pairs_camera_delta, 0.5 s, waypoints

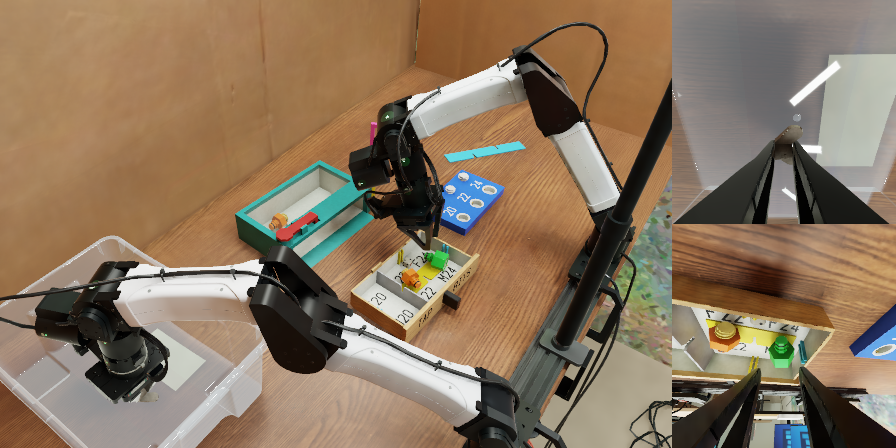R 180 28 1037, 34 81 48, 47 -59 66, 40. L -308 260 841, -10 69 72, 58 -54 60, 19. Camera 779, 0 -75 -66

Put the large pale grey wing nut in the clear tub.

R: rotation rx=+0.0 ry=+0.1 rz=+0.1 grip=+1 | L: position x=-4 y=-3 z=-2 rotation rx=+0.5 ry=-0.6 rz=+0.5 grip=-19
